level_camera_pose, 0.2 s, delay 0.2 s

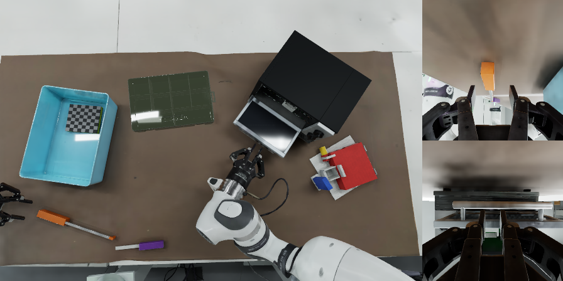R 171 809 86, 53 39 75, -82 1 57, 22. L -617 811 -120, 68 68 -27, 33 5 94, 51. Camera 877, 1 99 14, 100 -1 0
R543702271553539575418501557022 L346703220568568473533505594051

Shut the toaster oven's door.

R539708273555538575419500559022 L346703220568568472533505594050
